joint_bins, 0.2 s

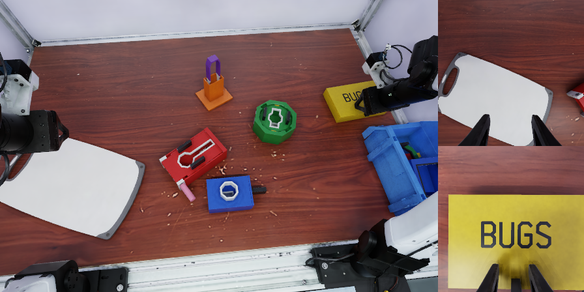R joints -25 104 65 -30 -13 -29, 386 -434 43, 42 6 -90, 12 -99 -1, 31. L joints 1 65 64 -61 2 1, 273 307 197, 47 -1 -88, 0 -100 1, 47. Camera 10 11 617, 44 -5 -90, -9 -100 0

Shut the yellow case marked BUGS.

128 127 129 126 128 128 80 128 128 128 128 128 128 127
